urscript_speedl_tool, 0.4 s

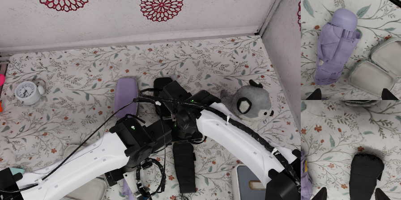R 72 722 259, -11 99 6, 98 10 15, 60. L -83 710 160, -20 98 -1, -86 -18 -47, 76. Camera 833, -1 88 48, 100 1 0

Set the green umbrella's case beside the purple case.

speedl(in_tool([0.066, -0.119, 0.002, 0.29, 0.24, -0.05]), a=5) # right
rq_move(151) # right
speedl(in_tool([-0.004, 0.037, -0.002, 0.08, 0.00, -0.72]), a=5) # left
rq_move(60) # left
